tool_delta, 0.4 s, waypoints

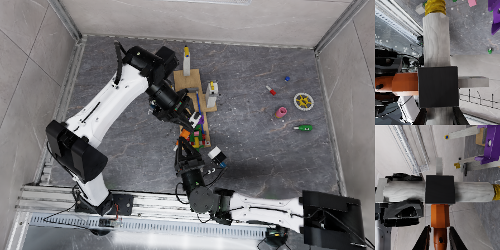R -8 608 165, -29 1 96, -19 98 -7, 25. L 21 583 218, 66 58 -47, 48 14 86, 26. Camera 829, 1 94 34, 100 -1 0

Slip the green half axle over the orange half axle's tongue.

R510495475500501500499 L500500500500500500486
